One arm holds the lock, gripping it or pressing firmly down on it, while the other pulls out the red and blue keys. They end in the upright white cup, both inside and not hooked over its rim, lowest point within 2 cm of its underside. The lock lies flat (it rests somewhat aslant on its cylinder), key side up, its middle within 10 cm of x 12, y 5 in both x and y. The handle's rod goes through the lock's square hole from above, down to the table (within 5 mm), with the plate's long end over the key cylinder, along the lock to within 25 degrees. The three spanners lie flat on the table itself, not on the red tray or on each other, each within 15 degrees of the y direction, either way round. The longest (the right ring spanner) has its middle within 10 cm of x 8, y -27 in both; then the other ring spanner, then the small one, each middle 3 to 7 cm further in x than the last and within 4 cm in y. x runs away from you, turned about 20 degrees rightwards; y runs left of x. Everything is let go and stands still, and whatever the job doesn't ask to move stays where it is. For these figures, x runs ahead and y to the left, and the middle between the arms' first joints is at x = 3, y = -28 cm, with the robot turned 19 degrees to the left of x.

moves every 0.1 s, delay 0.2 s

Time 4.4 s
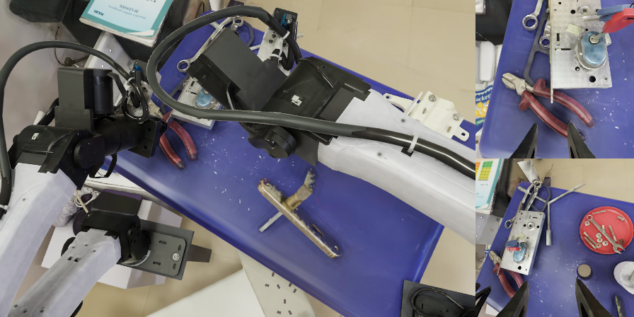C571 R492620320493578562594526479046 L442642316519581555593503464028

R461501511505503504500 L499497502
R463508510504502503500 L499497502
R469510510504503503500
R476508510504503503500
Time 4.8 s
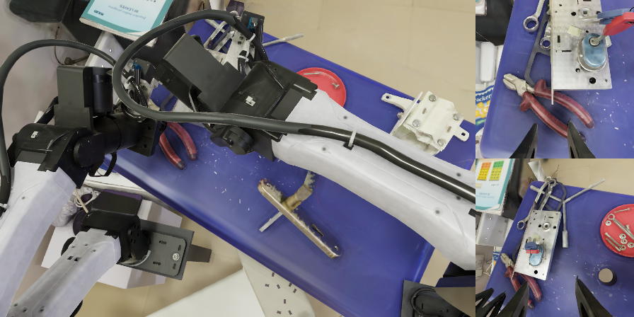C571 R482623323491576564593529479046 L442641317519581555593503464028

R480504509504503503500
R485498507504503503500
R490498507504502503500
R494499507504502503500
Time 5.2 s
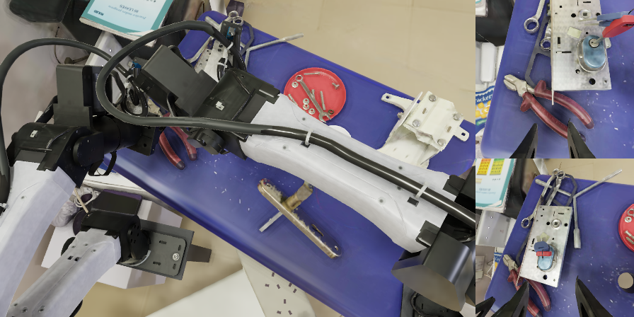C571 R475629326491576564593530479046 L442641317519581555593503464028

R495502507503502503500
R499508506 L499500500
R501511505
R501514505
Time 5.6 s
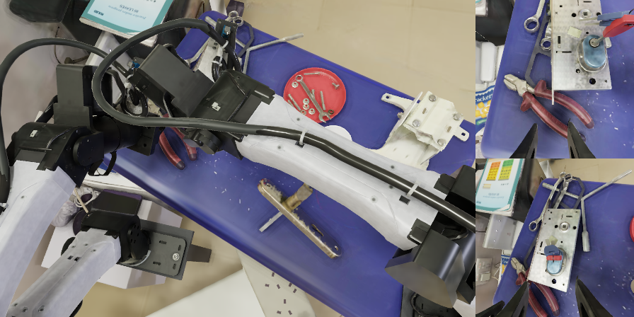C571 R473628327487574567592534479046 L442641317519581555593503464028

R500515505
R501514505
R502512504
R502509504
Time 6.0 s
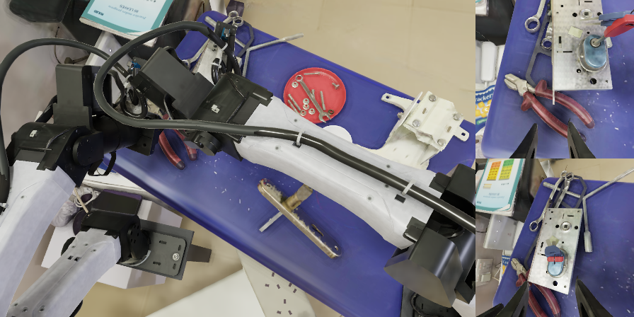C571 R472630328487573567592535480046 L441641317519581555594503465028

R502507504
R502506504
R502506504
R502504504
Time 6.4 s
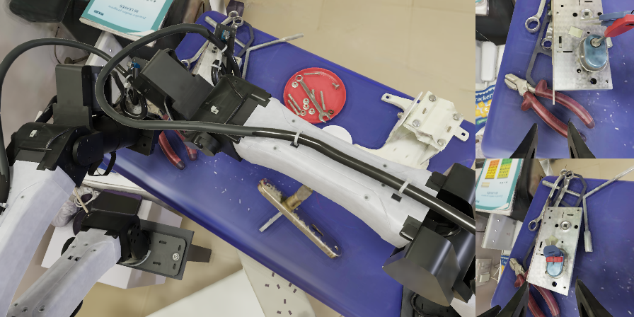C571 R472631328488574567592534479046 L441641317519581555594503465028

R502501504
R502499503
R501497502
R501497501
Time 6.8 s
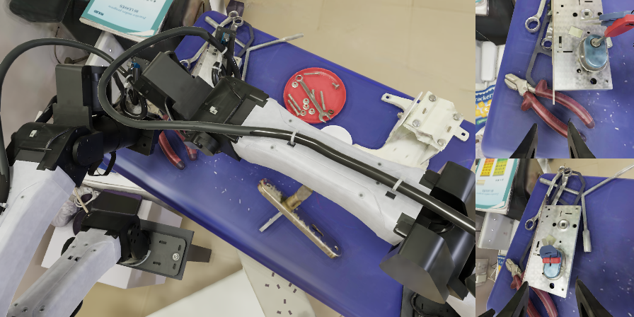C571 R472633328489574566592533479046 L441641317519581555594503465028

R500498500
hold
hold
R498507508501500503500 L501513501498499501500
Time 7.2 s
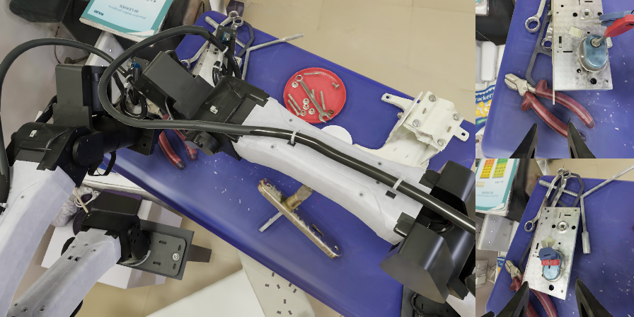C571 R473633328489574567592533479046 L441641317519581555594503465028

R496513515502500504500 L502524501497499501500
R500522516501501502500 L502532500496499502500
R501525512 L501536493493499502500
R500525507498499498500 L502531494495500501500
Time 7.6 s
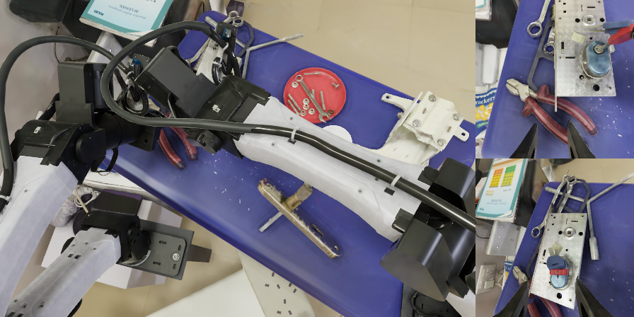C571 R471632333486570570589539479046 L441642319518580557594503466028

R498520505498498498500 L503526497497500501500
R498515504498497498500 L504524497
R498512504498497498500 L504523496497500500500
R496507502499497499500 L503519494497500500500
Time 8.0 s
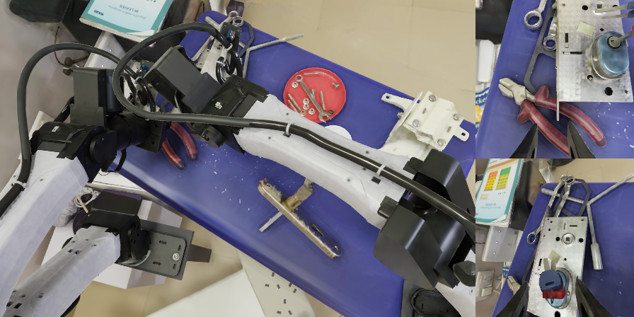C571 R471638336487570571589539477046 L442648320517581556594503466028

R495502501499497500500 L502515495
R494498500500497501500 L503511498499501500500
R494497500500497501500 L503509500500501500500
R494497499499497501500 L503508499501501500500
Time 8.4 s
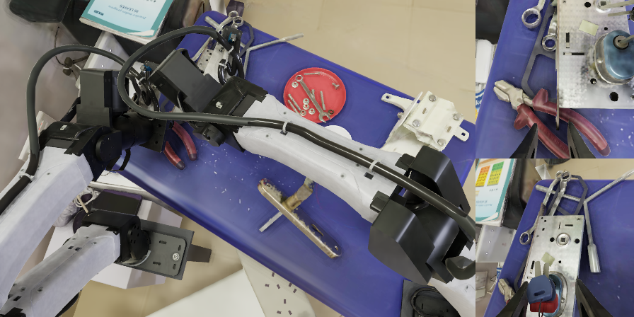C571 R472641337489571570590537477046 L442651322517581556594503467028

R495498499499497501500 L503510496
R496498499 L502512494
R498499499 L502513492497501501500
R498499500 L502513492497501501500
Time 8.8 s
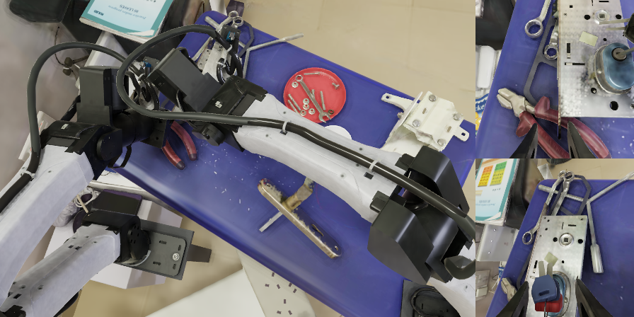C571 R471641337487571569590538478046 L443650324518579559594504467028

L502513492497501501500
L502513492497501501500
L501510493497500501500
L501505496
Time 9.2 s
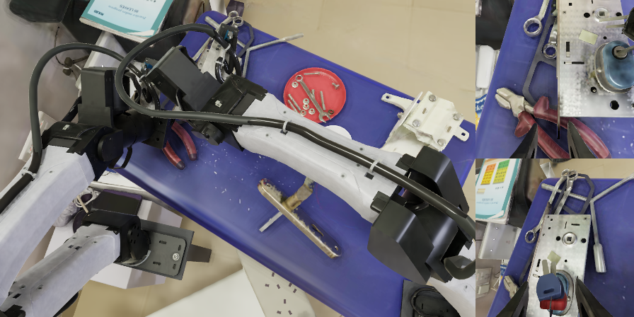C571 R470640337486571569590539479046 L443651323518580558594503466028

L500502498
L500502499
hold
hold
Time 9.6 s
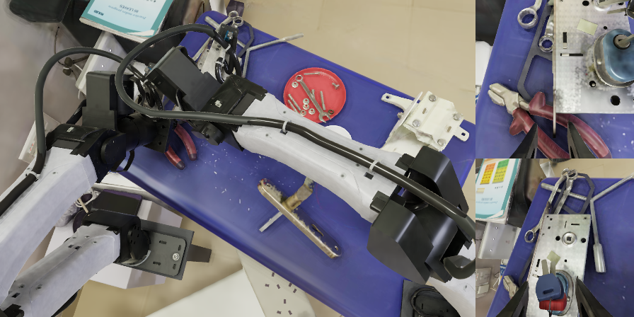C571 R470641337486571569590538479046 L443653322517581557594503466028

hold
hold
R501499500500500500494 L500500500500501500494
R501499500500500500494 L500499500500501500494
R501499500500500500488 L500499500500501500488
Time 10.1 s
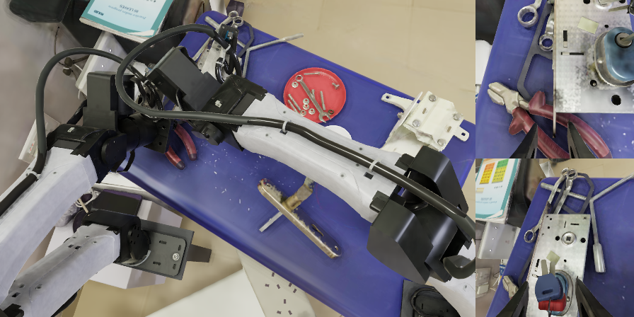C571 R470641337486571569590538479045 L443653322517581556594503466027

R500499499500500500488 L499499500500500500488
R501499499500500500488 L499499500500500500490
R501500498500500499488 L499499500500500500493
R501490498501500501488 L499499500500500500495
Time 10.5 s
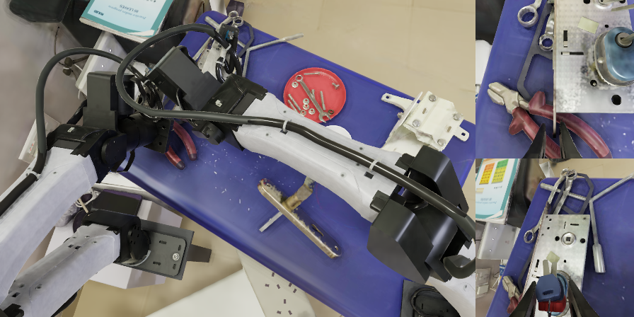C571 R471641337486571569590538479027 L443653322517581556594503466008

R501480498502500502488
R502475498502500502494
R502470498502500503494
R502464499503500504494 L500499501500500500504
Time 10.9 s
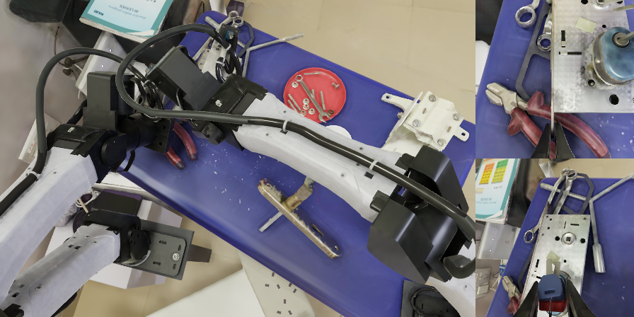C571 R471641337486571569590538479026 L444653322518581556594503466004

R502460499504501504504
R504451499504501505500 L499498501
R504443499505501506500 L499498502
R513435496504501506500 L496498504502498501500
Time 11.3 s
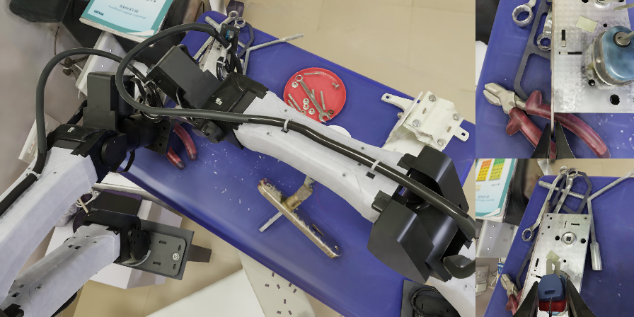C571 R472641336487573567591536478026 L444653321520581555593502464004

R522427493502502506500 L494498505502497502500
R519427494504502507500 L494498504502496502500
R513427498507502509500 L491498505502494503500
R508430502510503509500 L485499507502491505500
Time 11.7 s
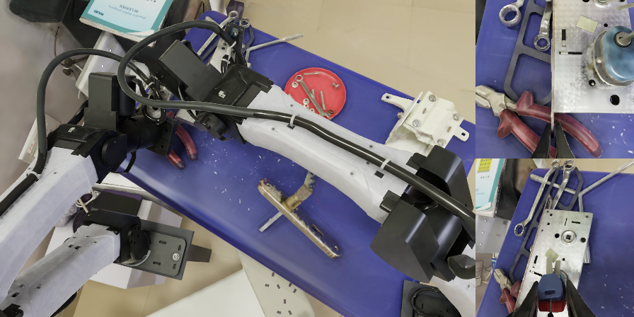C571 R475640334489578562592532476026 L447653320525581553591499459004

R521435496506503507500 L485499507502491505500
R534439490502504506500 L485499507502491505500
R545442485499504504500 L485499507502491505500
R541444489501504504500 L480499508502489506500
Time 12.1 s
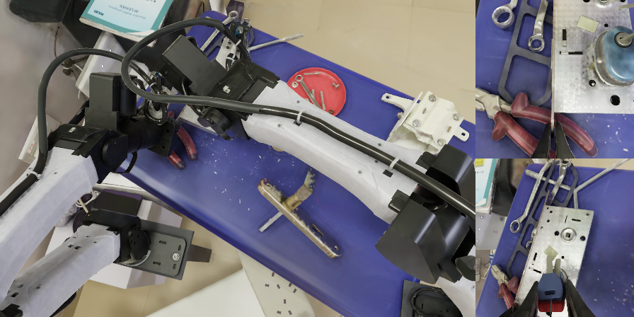C571 R478639331488581557592531475026 L449653320528581552590497456004

R545450490500505502500 L474500510502486508500
R552458490499506500500 L472500511503484508500
R548481486494505499500 L484498508503490504500
R532499485493502498500 L490499504501495503500
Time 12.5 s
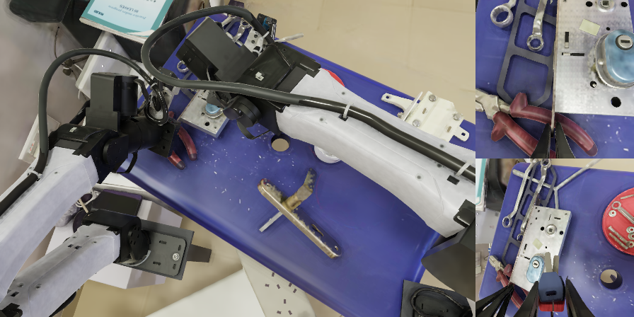C571 R489630327489584553591530471025 L447653320525581553591499459004

R529502482491500499500 L494499502501498502500
R533498479490500499500 L496499501
R539492478490500500500 L497499501
R539488479491500501500 L497499501
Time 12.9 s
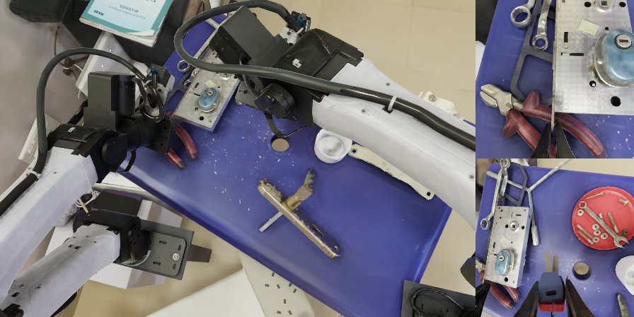C571 R501631323495589545591523465025 L445653321520581555594501465004

R539491477490500501500 L498500501
R538494476489499500500
R536499476488499499500
R531501478489499499500
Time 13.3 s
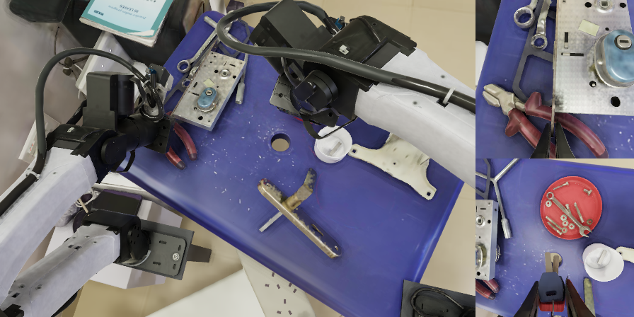C571 R516631316499595532590515460025 L444653322519581556594502465004

R525502480491498500500
R520502481492498500500
R517500483494498500500
R513497486496499501500
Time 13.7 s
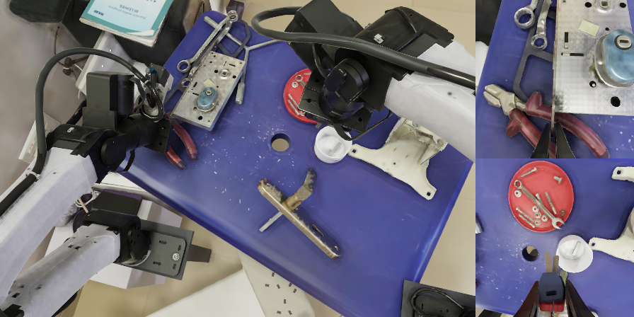C571 R525633312501598521590508458025 L444653322519581556594502465004

R509498490498499502500
R507500493
R506502494
R505502496
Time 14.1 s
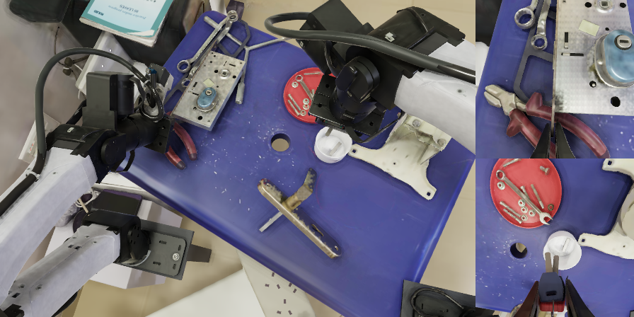C571 R529635309502599515591504458025 L444653322519581556594502465004

R505501497500499503500
R505501497500499503500
R504499497
R502497495
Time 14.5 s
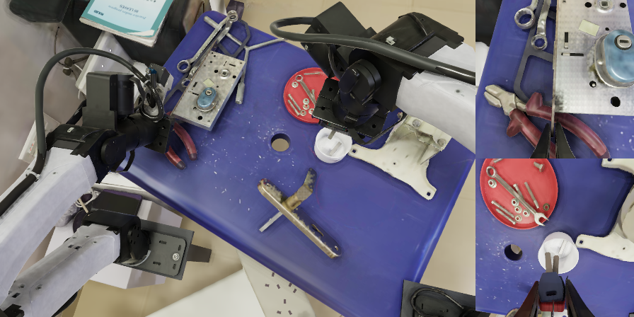C571 R530638309502599514591504458025 L444653322519581556594502465004

R501495495
R501495495
R501495495
R501495495
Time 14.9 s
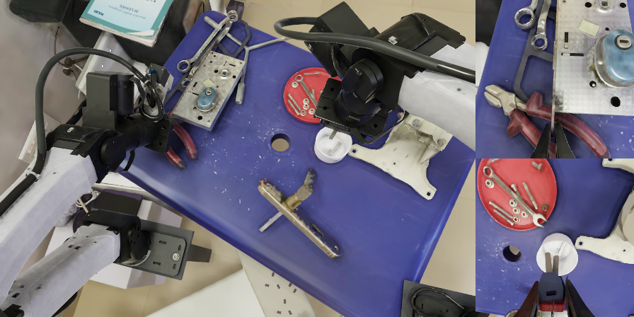C571 R530638309501599514591504458025 L444653322519581556594502465004

R501495497
R500495498
R500498499
hold
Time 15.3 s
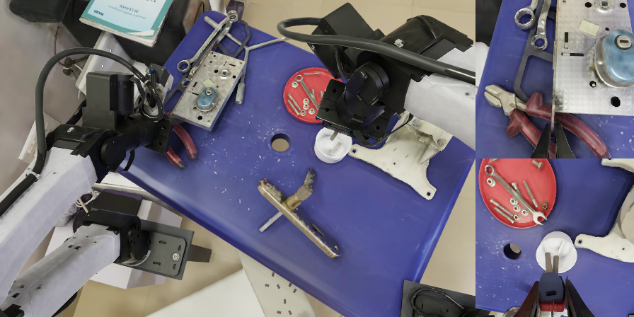C571 R530637308500599515591506459025 L444653322519581556594502465004

hold
hold
hold
R502515501499500498500 L500500499500500500522
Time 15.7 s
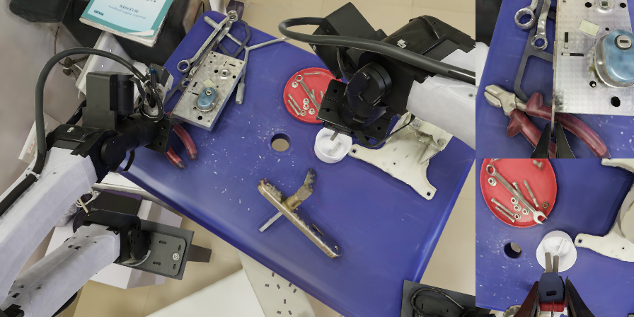C571 R530637308500599515591506459025 L444653322519581556594502465004

R503530502498500495500 L500500499500500500522
R505535500497501494500 L506500498499502498513
R504536499498500492500 L513489501502504494500
R503537497499499492500 L514479505505505494500
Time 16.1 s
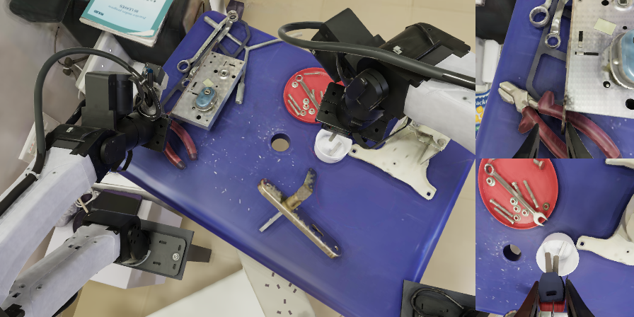C571 R530641309499599515591507459025 L440652323512581558595508469025

R501529497507499492500 L511469507508504494500
R499520495513500493500 L508462509509504495500
R498513494516500493500 L508456502505505496500
R499503498518502494500 L509453494500506498500
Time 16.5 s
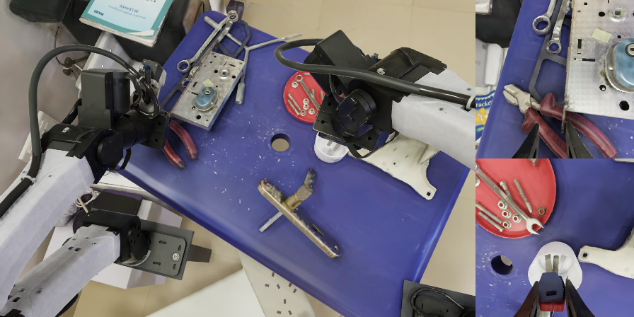C571 R530651308503598521592506461025 L440647324513578562595508470025

R502499501513503495500 L511461496501506497500
R505500501507504495514 L524468508498506498532
R504499502504503496510 L536477514492506499533
R502498502503503498505 L543478519488505500515
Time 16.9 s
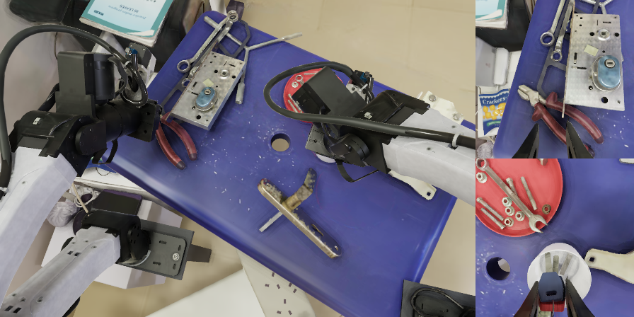C571 R529652308505594533592508463027 L440637323512579560595508470034

R499495503503502499500 L543485520486502500500
R496492504504502500500 L543486522487500500500
R494489506504501501500 L543489521487500500500
R491484506503500502500 L539505517489499499500
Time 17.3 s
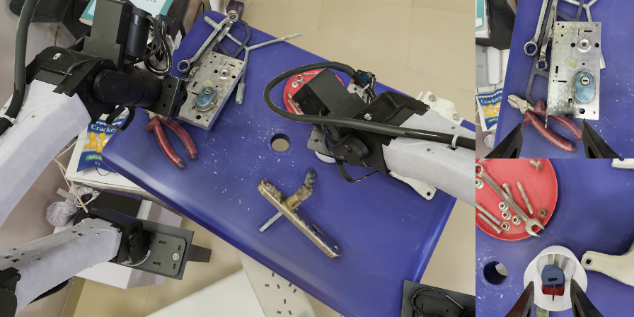C571 R530652308507594535592507461035 L451632329509588546593508465057

R488479506503499504500 L534519513492499497500
R487478506503499504500 L525519505494500496500
R491468506502498504500 L519508500496501495500
R495460506501498504500 L515499498498502495500
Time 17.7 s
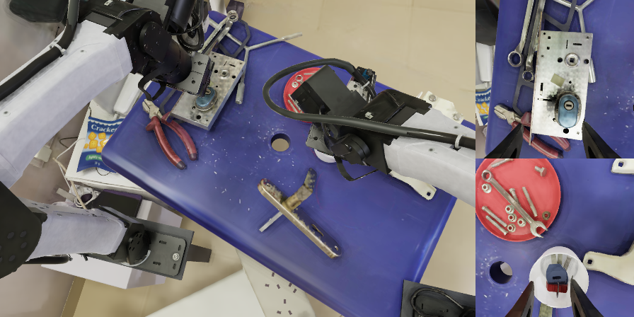C571 R529649309506593537592510461035 L460637335504594535594508467057

R490457513505492506494 L514498496499503495500
R485459519509487507494 L514500495498504496500
R483468520509482506489 L513501494498504496500
R482473520509481506492 L513503493497504496500
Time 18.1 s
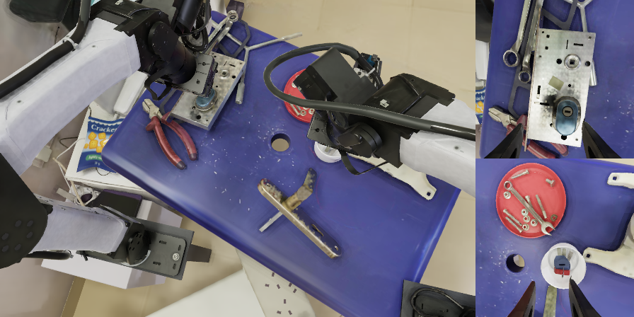C571 R527639311501592540593514467030 L460638335504594535595508468057

R485480515507484504500 L513503492497504496500
R486481513506485504500 L512504491497504497500
R486481513506486504500 L512505491496504497500
R487481513506487504500 L511506490496504497500
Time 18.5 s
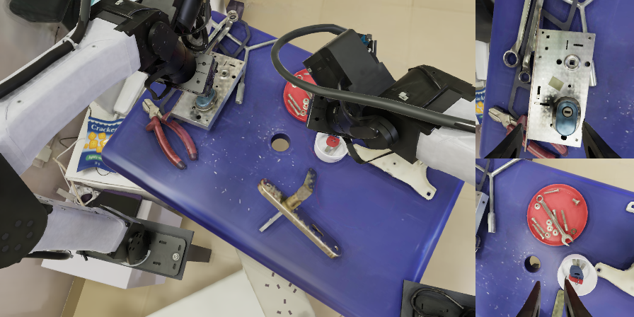C571 R524635315491589545596519481022 L460638335504594535595508468057

R489482511505489504500 L511506490496504497500
R489483510505490504500 L511506490496504497500
R489483511505490504500 L510507489496504497500
R489483511506490504500 L510508489495503497500
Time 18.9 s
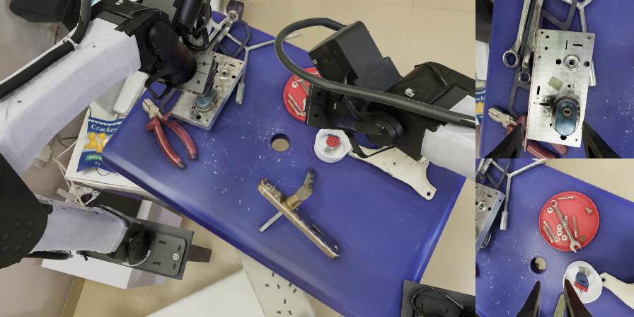C571 R521633318483586547597522494022 L460638335504594535594508468057

R490483511506490504500 L510508489495503497500
R490483510505491503500 L510508489495504497500
R492486507504493502500 L510508489495504497500
R493487507503495502500 L510508489495504497500
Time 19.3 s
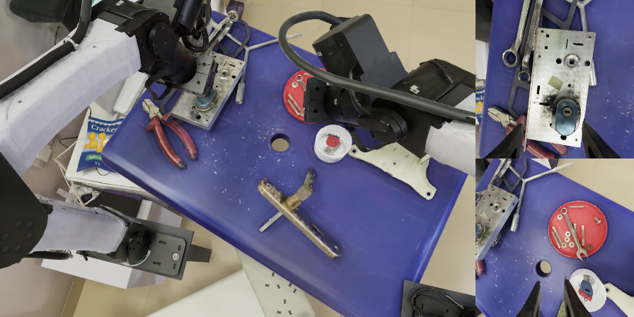C571 R520631320478584549597524502022 L460638335504594534595508468057

R494488507503497503500 L510507489496504497500
R495488507502498503500 L510508489495504497500
R495488506502498503500 L510505491496503497500
R496489506502499502500 L508503494497503497500
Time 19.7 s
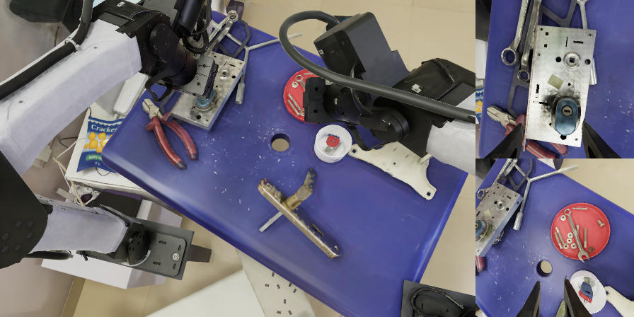C571 R519630320476584549597524506022 L460639334504594533594507468057

R497492504 L505502495498502498500
R498496503 L502501497
hold
hold
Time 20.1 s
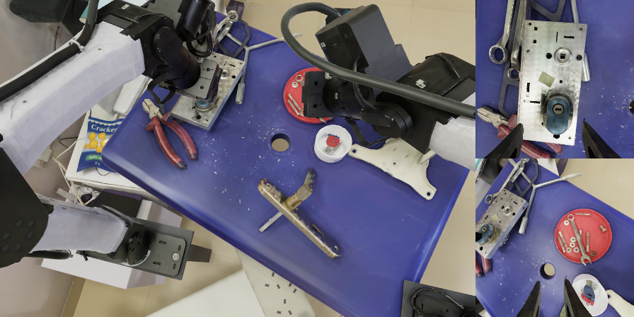C571 R518627321474582551596526507022 L462640333507595531594504466057

R500502500
R501503500
R500503500
R500503500
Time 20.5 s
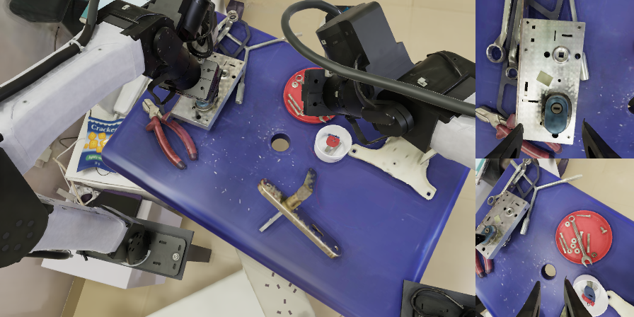C571 R518627322474582551596526508022 L463640333507595530594504465057

R500502500
R500502500
R500502500
R500502500
R500503500
R500503500
R500503500
R500503500
R500502500
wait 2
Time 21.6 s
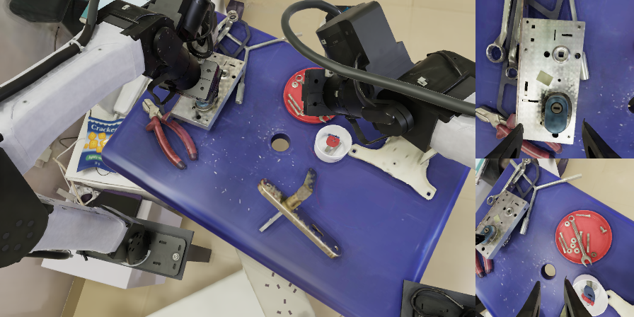C571 R518627322474582551596526508022 L463640332507595530594504465057

hold
R502510496501493502500 L501512499497504497500
R504519491502485503500 L502525497492509494500
R504520489504479504500 L502528496493508494500
R501509488507476506500 L500523496494505496500
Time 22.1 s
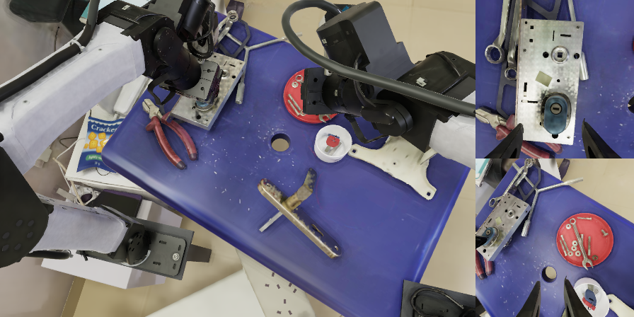C571 R518630323470580552595528512022 L463642333510595528592502461057

R495494490510474509500 L500512498498502497500
R494491489511473509500 L499507501
R493502489509473508500 L498506500499499498460
R493513488507472507500 L497505500499499499460
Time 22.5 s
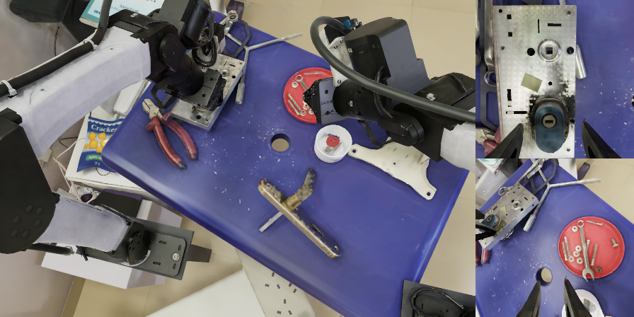C571 R518633324456574551590532531022 L464647332514596524590498457057

R493513488507472507500 L497504500499499499464
R492512488507472507500 L498504499499499499473
R492510487508472508500 L499494503501499497473
R492507486509472509500 L501484507504499496473
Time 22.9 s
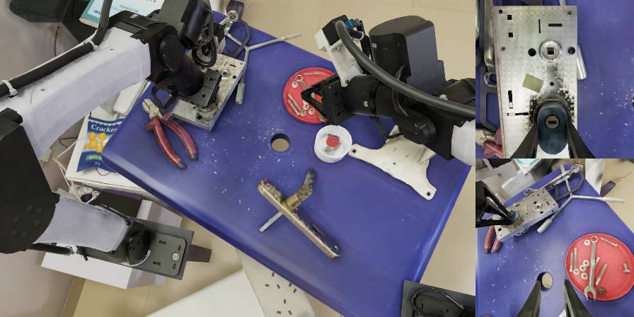C571 R517633325439565546577534554022 L464647332514596524590498457027

R493505486508474508500 L505472515510500495490
R493505486507476508500 L508460523515500494490
R493502488508479508500 L511449530519500492490
R492498491510478509500 L511442528519500493490
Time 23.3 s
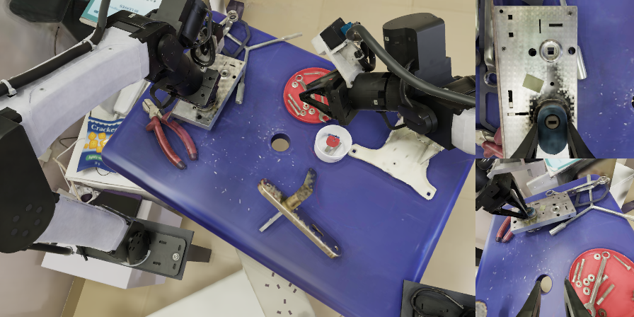C571 R515635325424555534557533575022 L464647332515596524590497457027

R492495493511476510500 L510435524519500495490
R492491497513474511500 L505433513517495495490
R491485499515474512500 L498437501514490495490
R491482498516474513500 L494455490510483495490
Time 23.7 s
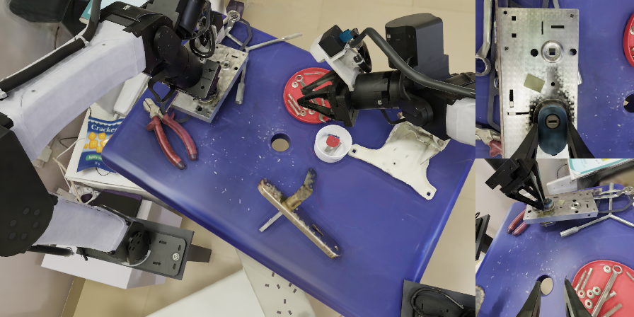C571 R513636325414546523539529588022 L465640334517594529590497457027

R491483497516474513500 L492471485507479495490
R494486496512480511500 L494479491507482495490
R496490493513480510500 L491485487505480496490
R497492491513479510500 L490485486505477496490
